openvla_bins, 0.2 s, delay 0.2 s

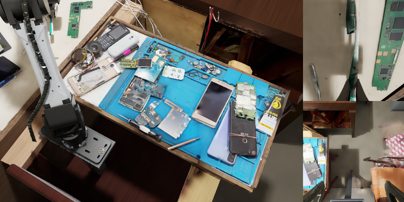R 496 29 436, 24 3 97, 88 42 -23, 93. L -345 -294 905, -2 46 89, 99 -9 6, 11. Camera 709, 0 -47 -88

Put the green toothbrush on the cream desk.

128 128 128 128 128 128 255 128 130 132 128 128 128 0
